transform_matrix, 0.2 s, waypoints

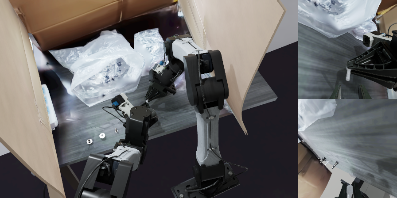R 343 -102 58, -8 70 -71, -47 -66 -59, 9. L 301 -67 85, 76 -46 -46, -2 -73 69, 24. Camera -188 130 1048, 46 -20 -86, -41 -91 0
right matrix: 0.880 -0.468 -0.083 0.343 -0.284 -0.657 0.699 -0.102 -0.382 -0.591 -0.711 0.058; gripper: 0.009
left matrix: 0.652 -0.019 0.758 0.301 0.511 -0.728 -0.457 -0.067 0.560 0.686 -0.465 0.085; gripper: 0.024

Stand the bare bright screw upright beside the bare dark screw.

right matrix: 0.823 -0.566 -0.048 0.349 -0.345 -0.565 0.749 -0.101 -0.451 -0.600 -0.661 0.066; gripper: 0.000
left matrix: 0.647 -0.020 0.762 0.306 0.513 -0.729 -0.454 -0.067 0.564 0.685 -0.461 0.082
